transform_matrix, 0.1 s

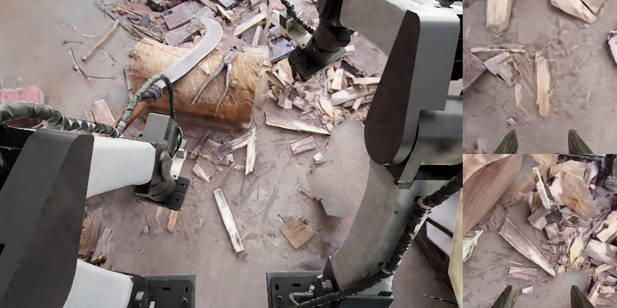R 467 -180 200, 23 2 -97, 53 -84 11, 48. L 201 135 100, -1 1 -100, -29 -96 0, 44. Camera 63 11 725, 36 -3 -93, -3 -100 2
right matrix: 0.814 0.531 0.234 0.467 0.542 -0.840 0.019 -0.180 0.206 0.112 -0.972 0.200; gripper: 0.048
left matrix: 0.958 -0.286 -0.010 0.201 -0.286 -0.958 0.005 0.135 -0.011 -0.002 -1.000 0.100; gripper: 0.044

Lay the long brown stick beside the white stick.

right matrix: 0.453 0.886 0.099 0.430 0.881 -0.461 0.100 -0.211 0.135 0.042 -0.990 0.138; gripper: 0.050
left gripper: 0.043
